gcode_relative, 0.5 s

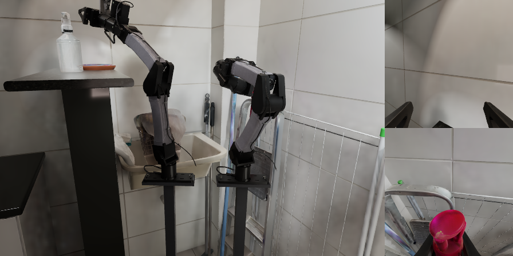R 214 -222 338, 55 -78 -30, -82 -57 -3, 27. L 228 509 670, 50 78 37, 85 -53 -1, 92. Camera -948 10 476, 96 4 -26, 5 -100 0

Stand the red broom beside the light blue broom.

T1 G91 G1 X83.7 Y30.9 Z-4.0 A-0.9 B0.7 C5.4 S0.0
T2 G91 G1 X0.0 Y0.0 Z0.0 A0.0 B0.0 C0.0 S92.0
